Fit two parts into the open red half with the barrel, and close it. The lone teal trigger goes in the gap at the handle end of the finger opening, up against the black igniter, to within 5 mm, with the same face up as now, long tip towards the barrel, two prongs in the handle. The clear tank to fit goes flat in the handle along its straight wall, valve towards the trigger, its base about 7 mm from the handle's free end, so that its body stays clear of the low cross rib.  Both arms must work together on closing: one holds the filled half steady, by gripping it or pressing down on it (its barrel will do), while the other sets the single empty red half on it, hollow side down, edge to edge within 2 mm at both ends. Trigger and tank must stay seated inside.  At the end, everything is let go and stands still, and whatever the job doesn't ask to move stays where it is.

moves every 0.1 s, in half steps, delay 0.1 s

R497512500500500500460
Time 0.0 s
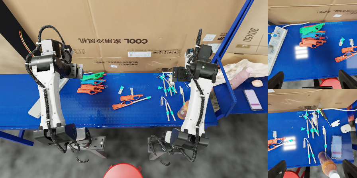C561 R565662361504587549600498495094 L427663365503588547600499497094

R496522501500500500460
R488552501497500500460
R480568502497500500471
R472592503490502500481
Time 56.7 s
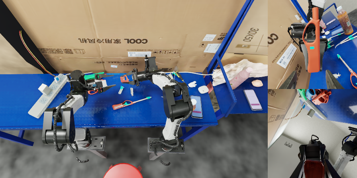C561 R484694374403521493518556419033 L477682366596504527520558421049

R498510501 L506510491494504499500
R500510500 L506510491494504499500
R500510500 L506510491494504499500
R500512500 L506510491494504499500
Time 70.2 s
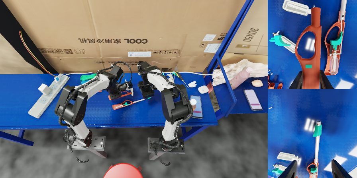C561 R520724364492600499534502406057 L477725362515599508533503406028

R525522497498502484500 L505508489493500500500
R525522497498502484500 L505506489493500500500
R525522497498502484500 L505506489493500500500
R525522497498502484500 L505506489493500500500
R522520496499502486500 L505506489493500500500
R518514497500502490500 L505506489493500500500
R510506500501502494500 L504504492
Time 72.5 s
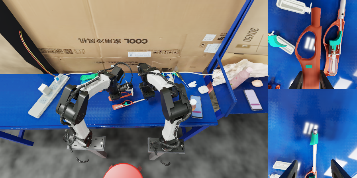C561 R523728363499600498533499406053 L478727361513599506533501406028

R497512500500500500489 L503494500
R497512502500500500489 L503494500
R497512502503500500489 L503494500
R497516500501500502489 L504496502
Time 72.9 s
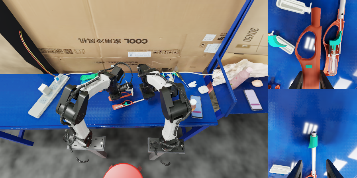C561 R524730363499600498533498406037 L478727361514599506533501405028

R496512498500500500493 L503496500
R494510502
R494512502
R493516500
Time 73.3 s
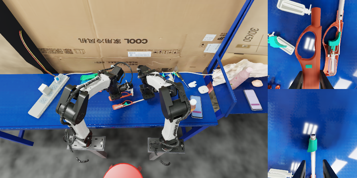C561 R524732363499600498532498405028 L478726361514599506533501405028

R494512499
R494512502
R494512502
R494516502
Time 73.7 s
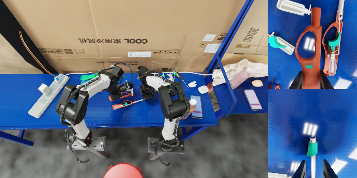C561 R524734363499600498532498405028 L478726361514599505533500405028

R496512501
R494510502
R494510502
R496508501
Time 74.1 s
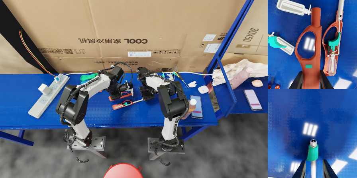C561 R523737363499600498532498405028 L478726361514599505533500406028

R496506501
R496502501
R496500501
R494500499
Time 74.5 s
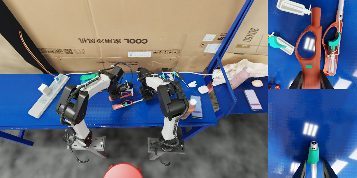C561 R523738363499600498532498405028 L478726361514599505533500406028

R496500498
R496500498
R496500498
R496500498
R496498498
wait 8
R500498500501500502495 L503500498
R500498500501500502495 L504502495500500497500
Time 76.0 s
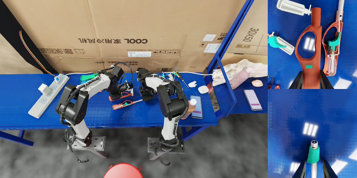C561 R523738363499600498533498406027 L478726361514599505533500406028

R500498500501500502490 L508506484499498496500
R498498501501500502490 L511510475498498494500
R498498501501500502490 L519516462498500494500
R500498500500500500492 L522520455498500494500
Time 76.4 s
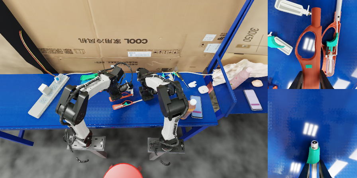C561 R523738363499600498533499406014 L479726359515599504534499406028

R500498500500500500494 L520516466
R500498500500500500495 L517516475504498495500
R500498500500500500495 L516516481504498495500
R500498500500500500495 L515518479505500496500
